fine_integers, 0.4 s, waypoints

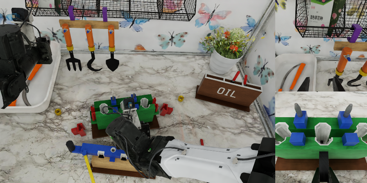R 317 -20 86, 77 14 -62, 18 -98 0, 14. L 505 248 268, 96 -1 -28, 0 -100 1, 38. Camera 1 -4 698, 59 -7 -80, -3 -100 6
31717,-1968,8585,-27470,-2418,-13290,1407,50492,24776,26815,25060,66,18780,3771

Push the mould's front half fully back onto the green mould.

32488,-1609,8809,-27400,-2437,-13300,0,50495,24777,26814,25066,68,18773,3838
